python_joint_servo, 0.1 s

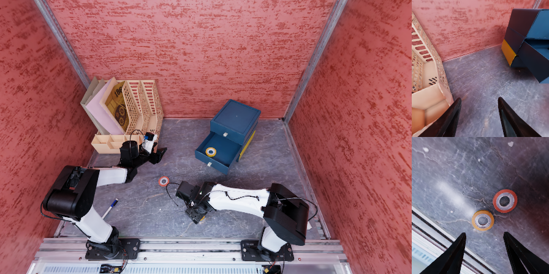R joints 64 91 56 -45 3 16, 140 -33 65, 14 14 -98, 75 -66 1, 61. L joints -10 97 39 35 21 8, 429 169 128, 79 -50 -36, -53 -85 1, 59. Camera -124 -67 881, 64 1 -77, 1 -100 0
right.servo_j([1.126, 1.591, 0.984, -0.782, 0.055, 0.279])
right.gripper.move(0.061)
left.servo_j([-0.172, 1.698, 0.681, 0.618, 0.368, 0.146])
left.gripper.move(0.059)

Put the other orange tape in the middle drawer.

right.servo_j([1.123, 1.580, 0.966, -0.752, 0.056, 0.295])
right.gripper.move(0.060)
left.gripper.move(0.060)
